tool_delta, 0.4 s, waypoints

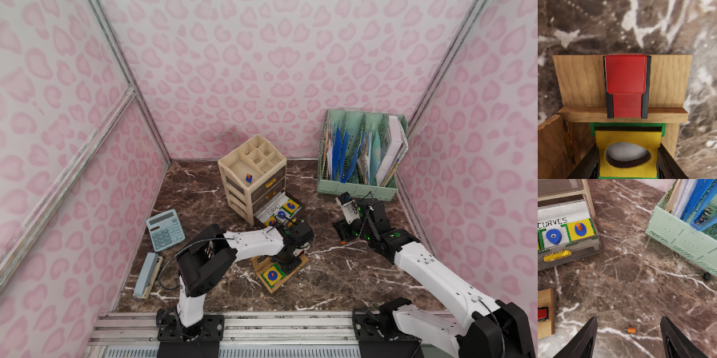R 252 735 418, -24 71 67, 90 -9 42, 64. L 54 861 314, 9 99 7, 63 -1 -78, 50. Camera 887, -1 77 64, 100 1 0

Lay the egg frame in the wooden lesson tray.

R500500500500500500501 L500500500500500500491
